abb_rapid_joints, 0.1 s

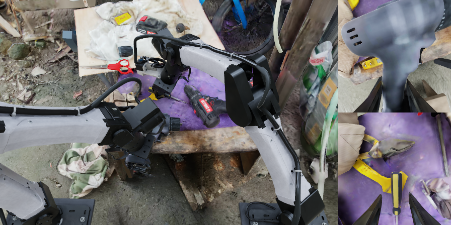R joints 36 144 124 -54 -10 -32, 431 37 28, 13 31 -94, 93 -36 1, 48. L joints -53 89 48 -34 -10 -32, 203 88 46, 30 -10 -95, -35 -94 -1, 43. Camera -117 -5 703, 56 1 -83, 2 -100 0
T_ROB_R: MoveAbsJ [35.8,143.8,123.9,-53.5,-9.8,-31.8], vmax, fine, tool0;
T_ROB_R: g_MoveTo 48.5;
T_ROB_L: MoveAbsJ [-53.5,88.9,47.5,-34.1,-10.3,-31.6], vmax, fine, tool0;
T_ROB_L: g_MoveTo 42.7;

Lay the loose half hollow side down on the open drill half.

T_ROB_R: MoveAbsJ [35.4,144.2,122.1,-52.6,-10.2,-32.7], vmax, fine, tool0;
T_ROB_R: g_MoveTo 47.5;
T_ROB_L: g_MoveTo 32.0;
